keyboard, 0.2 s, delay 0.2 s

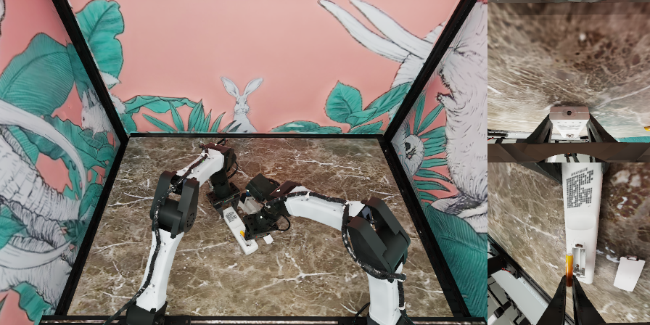R 18 823 363, -45 88 -14, 79 47 40, 9. L -51 864 475, 18 93 -33, 85 2 52, 48. Camera 881, 0 78 63, 100 0 0

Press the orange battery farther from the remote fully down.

R> a2 r2 s3 i4 q2 l9 x6 L> x18
